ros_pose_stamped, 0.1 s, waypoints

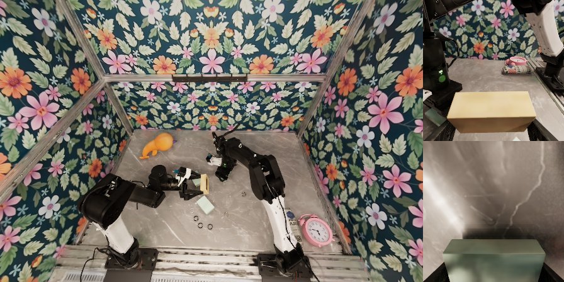R 400 -79 25, 1 5 -100, 90 -44 -2, 81. L 264 35 154, 4 -100 -5, -100 -5 2, 76. Camera -103 -46 853, 67 5 -74, 4 -100 -3
right_pose: {position: {x: 0.3995, y: -0.0791, z: 0.0245}, orientation: {x: -0.848, y: -0.529, z: -0.017, w: 0.021}}
right_gripper: {position: 0.0813}
left_pose: {position: {x: 0.2642, y: 0.0345, z: 0.1545}, orientation: {x: 0.530, y: -0.495, z: 0.492, w: 0.482}}
left_gripper: {position: 0.0758}

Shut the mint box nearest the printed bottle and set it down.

right_pose: {position: {x: 0.3867, y: -0.0766, z: 0.0753}, orientation: {x: -0.829, y: -0.552, z: -0.059, w: 0.071}}
right_gripper: {position: 0.0787}
left_pose: {position: {x: 0.2648, y: 0.0349, z: 0.1546}, orientation: {x: 0.533, y: -0.493, z: 0.490, w: 0.482}}
left_gripper: {position: 0.0740}
